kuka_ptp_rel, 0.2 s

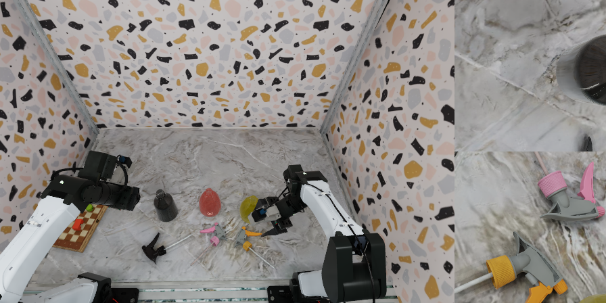R joints 4 80 57 -74 -41 -113, 190 -181 132, -13 65 -75, 92 36 15, 70. L joints -13 66 64 -62 0 0, 258 241 197, 44 -10 -89, -24 -97 0, 69. Camera -129 -60 874, 65 -2 -76, -2 -100 1

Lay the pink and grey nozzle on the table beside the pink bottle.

R: PTP_REL {A1 0.53, A2 -0.21, A3 0.31, A4 0.07, A5 0.08, A6 0.28}
R: GRIP(70.2)
L: GRIP(70.0)
